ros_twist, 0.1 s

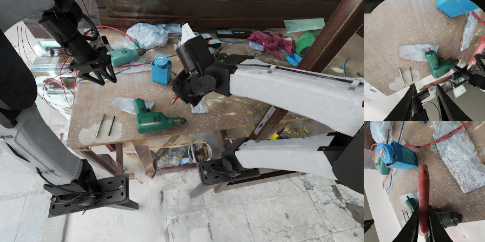R 263 -84 114, 54 22 -81, -52 -67 -53, 18. L 304 144 152, -10 -36 -93, -20 -91 37, 43. Camera -95 15 525, 50 -18 -85, -19 -98 9

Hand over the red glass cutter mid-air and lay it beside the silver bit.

right_twist: {linear: {x: 0.015, y: 0.135, z: 0.011}, angular: {x: 0.21, y: -0.26, z: 0.24}}
right_gripper: {position: 0.000}
left_twist: {linear: {x: 0.070, y: -0.068, z: 0.025}, angular: {x: -0.33, y: 0.07, z: -0.01}}
left_gripper: {position: 0.044}
